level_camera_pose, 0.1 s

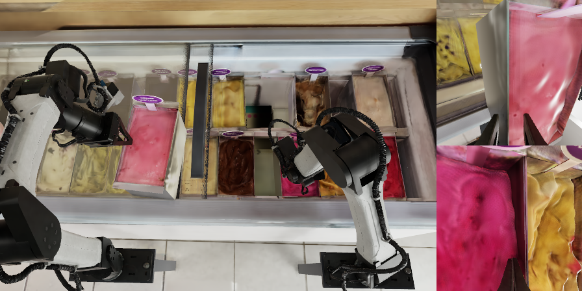R 249 1010 296, 43 84 32, 89 -45 -3, 0. L -262 715 283, 43 90 -1, 90 -43 -11, 27. Camera 891, -5 94 35, 100 5 0
R562752324543584532589455497000 L434679321543590499590457489027

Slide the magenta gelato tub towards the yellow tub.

R578751317556579525582442498000 L434679321543590499590457489028
